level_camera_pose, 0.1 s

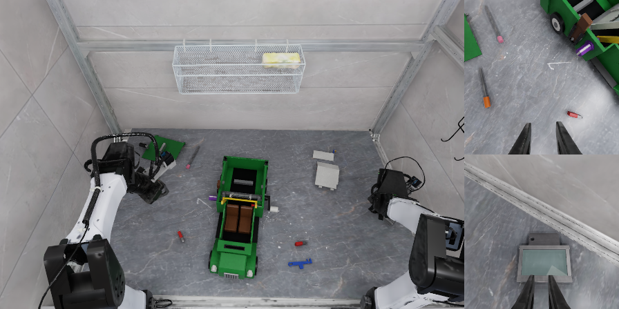R 533 819 448, 57 73 38, 54 2 -84, 16. L -220 723 449, 35 86 36, 74 -1 -68, 28. Camera 899, 0 78 63, 100 0 0
R633705362557573538554502416016 L445681362535586536574499432028

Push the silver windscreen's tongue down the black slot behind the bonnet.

R634707361557573537554500416056 L445680363536585538573500432028
